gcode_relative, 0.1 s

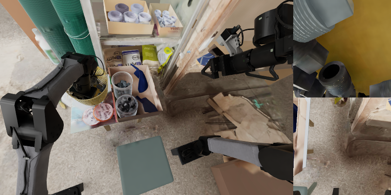R 272 -369 308, 47 -1 -88, 0 -100 1, 92. L 404 164 22, -14 23 -96, -52 -85 -12, 36. Camera 79 27 623, 38 -27 -88, -31 -94 16

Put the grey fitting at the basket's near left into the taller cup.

T2 G91 G1 X-0.1 Y-0.4 Z-0.1 A-0.1 B0.0 C0.0 S30.9
